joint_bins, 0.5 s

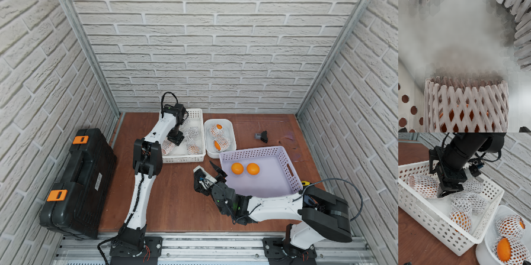R joints 70 90 38 37 43 -18, 252 38 176, 89 42 -18, 46 -76 46, 80. L joints -15 144 134 -77 -16 12, 494 219 55, 13 24 -96, -42 -87 -28, 85. Camera -130 58 897, 63 0 -78, 1 -100 0

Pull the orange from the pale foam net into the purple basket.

128 128 128 128 128 128 220 129 131 127 131 128 128 235
